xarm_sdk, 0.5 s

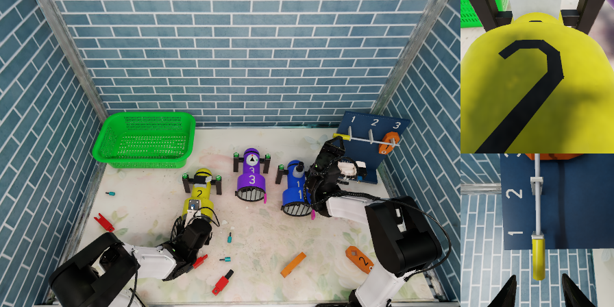R 468 -308 215, 83 -55 -1, -1 0 -100, 48. L 290 154 34, 83 -5 -56, -7 -100 -2, 27. Camera -106 45 886, 63 0 -78, -1 -100 0
right.set_servo_cartesian([467.7, -307.8, 214.8, -90.3, -0.1, -123.4])
right.set_gripper_position(433)
left.set_servo_cartesian([290.3, 154.0, 33.8, -178.1, -55.9, -5.8])
left.set_gripper_position(239)

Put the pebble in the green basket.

right.set_gripper_position(420)
left.set_servo_cartesian([292.1, 151.6, 34.2, -179.0, -55.9, -6.1])
left.set_gripper_position(242)
